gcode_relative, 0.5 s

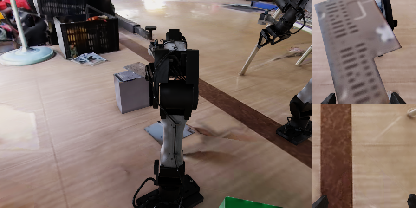R 276 -383 319, 49 -2 -87, -1 -100 1, 95. L 364 184 242, 75 1 -66, -3 -100 -5, 65. Camera -335 581 611, 73 -43 -53, -50 -87 0

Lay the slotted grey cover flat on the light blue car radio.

T2 G91 G1 X44.3 Y19.6 Z-2.6 A-0.4 B2.9 C0.1 S24.7
